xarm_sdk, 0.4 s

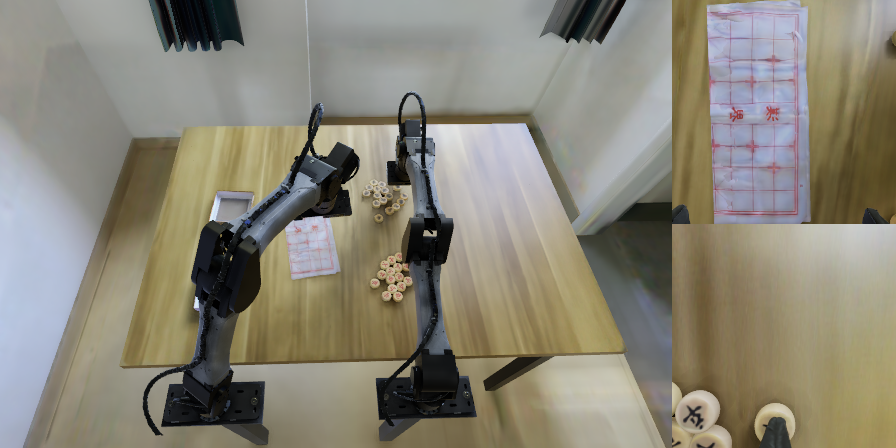R 607 -245 30, 36 0 -93, -1 -100 0, 0. L 410 -6 156, 39 4 -92, 10 -99 -1, 92. Camera -157 -13 932, 56 -3 -83, -3 -100 2
right.set_servo_cartesian([607.5, -245.1, 29.6, -179.8, -21.4, -0.4])
right.set_gripper_position(0)
left.set_servo_cartesian([409.5, -5.8, 155.7, -179.7, -22.9, 5.8])
left.set_gripper_position(841)

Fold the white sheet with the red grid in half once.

right.set_servo_cartesian([604.8, -245.0, 15.0, -180.1, -19.6, -0.3])
left.set_servo_cartesian([409.4, -5.7, 155.9, -179.7, -22.8, 5.8])
left.set_gripper_position(849)
